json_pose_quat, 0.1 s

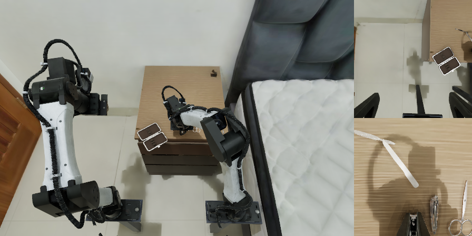R 387 -34 497, 41 -6 -91, -1 -100 6, 9. L 270 280 792, 47 2 -88, 3 -100 0, 94. Camera -157 -20 1374, 56 1 -83, 2 -100 0
{"right": {"position": [0.387, -0.034, 0.497], "rotation": [0.030, 0.977, -0.001, 0.212], "gripper": 0.009}, "left": {"position": [0.270, 0.280, 0.792], "rotation": [0.006, -0.970, -0.013, -0.243], "gripper": 0.094}}

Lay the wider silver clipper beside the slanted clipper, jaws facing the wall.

{"right": {"position": [0.396, -0.023, 0.522], "rotation": [0.004, 0.968, 0.001, 0.249], "gripper": 0.000}, "left": {"position": [0.270, 0.280, 0.793]}}
